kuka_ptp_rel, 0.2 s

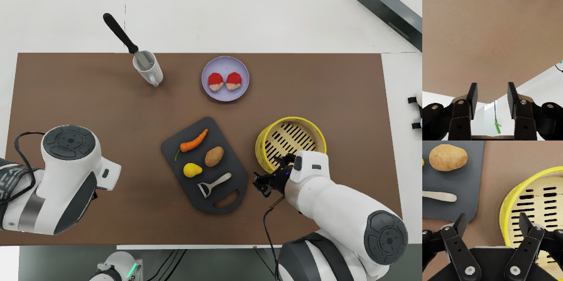R joints 13 -20 13 -144 12 143 -19, 444 -168 161, 28 20 -94, 62 -79 2, 77. L joints 35 -14 -51 -127 15 95 45, 394 403 165, -30 49 -82, -86 -51 1, 38. Camera 459 6 746, 12 0 -99, -1 -100 0

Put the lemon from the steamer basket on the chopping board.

R: PTP_REL {A1 0.07, A2 -0.17, A3 -0.30, A4 -0.11, A5 -0.08, A6 -0.06, A7 -0.16}
R: GRIP(76.3)
